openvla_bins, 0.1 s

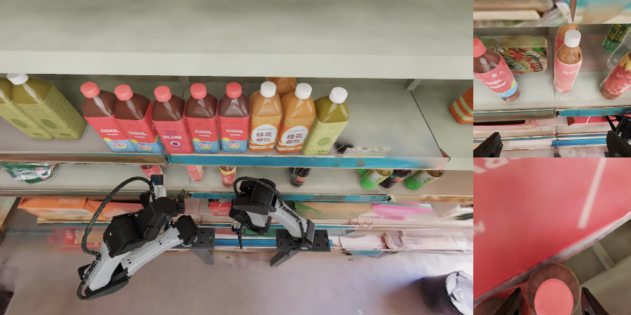R 8 215 1107, -30 -31 90, -89 -26 -39, 54. L -232 119 785, 5 -45 89, 100 3 -4, 93. Camera 1297, 0 -51 -86

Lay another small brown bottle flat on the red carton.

129 129 127 128 129 128 154 128 128 128 128 128 128 255
